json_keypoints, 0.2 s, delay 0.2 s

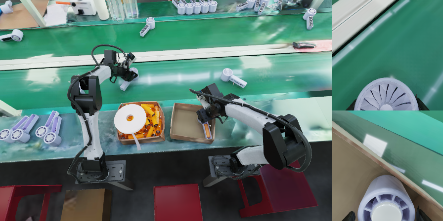R 250 -197 63, 28 11 -95, 42 -91 1, 65. L 566 189 37, 48 -51 -72, -72 -69 1, 59. Camera -151 3 899, 46 0 -89, -4 -100 -2
{"right": {"points": [216.3, -210.2, 177.1, 232.3, -157.8, 62.2, 267.8, -235.3, 63.4]}, "left": {"points": [509.1, 250.3, 122.6, 537.8, 161.9, 37.2, 594.7, 216.2, 36.3]}}

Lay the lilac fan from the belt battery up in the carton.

{"right": {"points": [221.2, -207.7, 221.8, 239.3, -154.9, 107.5, 274.6, -231.7, 108.9]}, "left": {"points": [507.9, 249.9, 154.4, 551.2, 175.4, 68.7, 578.5, 201.5, 68.1]}}
